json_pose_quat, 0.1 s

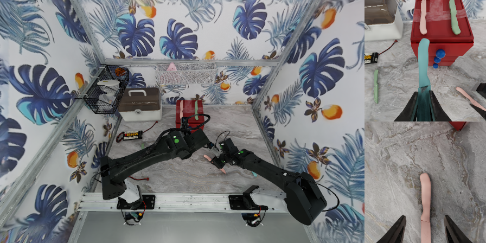R 226 -146 56, 33 34 -88, 73 -69 1, 52. L 246 51 278, 76 3 -65, 0 -100 -4, 18. Camera -127 56 862, 63 0 -77, 0 -100 0
{"right": {"position": [0.226, -0.146, 0.056], "rotation": [0.094, -0.890, -0.384, -0.225], "gripper": 0.052}, "left": {"position": [0.246, 0.051, 0.278], "rotation": [0.018, -0.909, 0.006, -0.416], "gripper": 0.018}}

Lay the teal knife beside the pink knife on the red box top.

{"right": {"position": [0.227, -0.144, 0.052], "rotation": [0.102, -0.885, -0.391, -0.232], "gripper": 0.053}, "left": {"position": [0.277, 0.042, 0.292], "rotation": [0.005, -0.906, 0.016, -0.424], "gripper": 0.000}}
